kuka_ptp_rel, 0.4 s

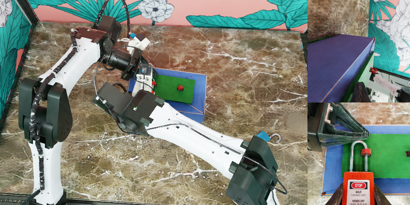R joints 61 122 113 -62 37 62, 322 62 177, 64 -7 -76, -13 -99 -1, 39. L joints -14 129 109 -59 64 -14, 415 46 169, -14 -90 -42, -4 -42 91, 0. Camera -3 3 873, 41 5 -91, 6 -100 -2

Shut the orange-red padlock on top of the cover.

R: PTP_REL {A1 1.20, A2 -0.73, A3 0.28, A4 -2.81, A5 -3.79, A6 -0.17}
R: GRIP(25.8)
L: PTP_REL {A1 1.30, A2 0.49, A3 1.14, A4 4.30, A5 -0.32, A6 0.32}
